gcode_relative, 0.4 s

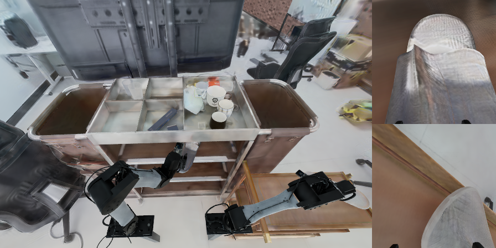R 191 -762 65, 56 -30 -77, 44 -68 58, 60. L 335 -17 195, 82 -35 -46, -39 -92 0, 47. Camera -107 -41 958, 66 0 -75, -2 -100 -2

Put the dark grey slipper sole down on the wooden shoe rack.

T1 G91 G1 X0.0 Y0.1 Z0.7 A0.0 B0.0 C0.0 S62.4
T2 G91 G1 X-0.6 Y-0.7 Z12.1 A-0.4 B-0.8 C-0.1 S47.3
